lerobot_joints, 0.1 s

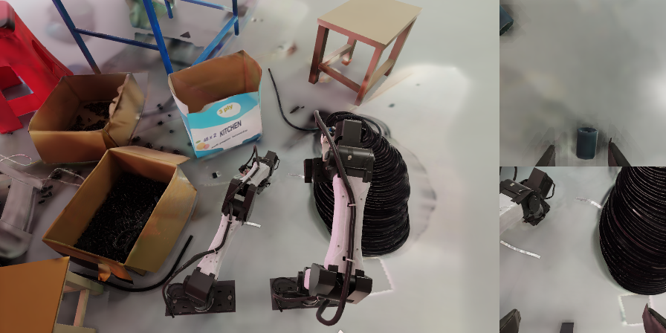R joints -14 77 98 -84 -5 -11, 274 -219 494, 47 -1 -88, -2 -100 0, 92. L joints -26 177 148 -58 -13 -76, 503 -36 18, 16 17 -97, 77 -64 1, 39. Camera -149 1 1165, 56 -1 -83, -5 -100 -2
{"right_j1.pos": -13.9, "right_j2.pos": 76.9, "right_j3.pos": 98.2, "right_j4.pos": -84.1, "right_j5.pos": -5.4, "right_j6.pos": -10.8, "right_grip.pos": 100, "left_j1.pos": -26.3, "left_j2.pos": 176.7, "left_j3.pos": 147.6, "left_j4.pos": -57.5, "left_j5.pos": -12.6, "left_j6.pos": -76.3, "left_grip.pos": 42}

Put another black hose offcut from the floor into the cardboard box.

{"right_j1.pos": -13.9, "right_j2.pos": 76.9, "right_j3.pos": 98.2, "right_j4.pos": -84.1, "right_j5.pos": -5.4, "right_j6.pos": -10.8, "right_grip.pos": 100, "left_j1.pos": -26.2, "left_j2.pos": 178.0, "left_j3.pos": 148.9, "left_j4.pos": -56.5, "left_j5.pos": -12.7, "left_j6.pos": -76.6, "left_grip.pos": 42}
